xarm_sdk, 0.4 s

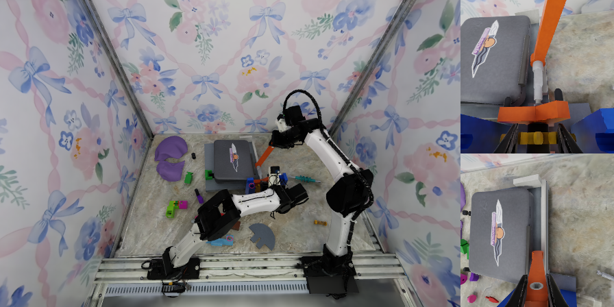R 470 -122 228, 42 35 -84, 9 -94 -34, 20. L 324 -87 120, 83 15 -54, 8 -99 -15, 39. Camera -116 85 900, 62 -1 -78, -1 -100 0
right.set_servo_cartesian([470.2, -121.8, 228.4, -158.0, -25.1, -4.1])
right.set_gripper_position(184)
left.set_servo_cartesian([324.2, -87.1, 119.6, -164.5, -56.2, -8.1])
left.set_gripper_position(363)

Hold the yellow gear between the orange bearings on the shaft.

right.set_servo_cartesian([461.0, -122.8, 227.3, -158.5, -25.1, -3.9])
right.set_gripper_position(56)
left.set_servo_cartesian([324.1, -86.8, 119.1, -164.4, -56.2, -8.2])
left.set_gripper_position(240)
